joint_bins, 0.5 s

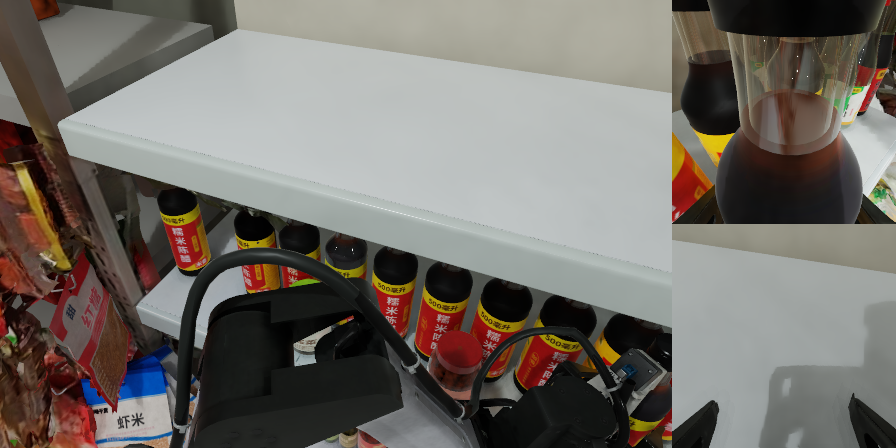R joints -19 67 103 -70 -15 -11, 274 -275 419, 85 -1 -52, 0 -100 1, 92. L joints -74 110 52 44 -20 -5, 197 -250 130, 58 -78 -22, -80 -59 -1, 75. Camera -132 39 638, 76 12 -64, 16 -99 0

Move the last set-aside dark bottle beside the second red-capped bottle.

128 128 128 128 128 128 255 127 126 129 130 126 128 65
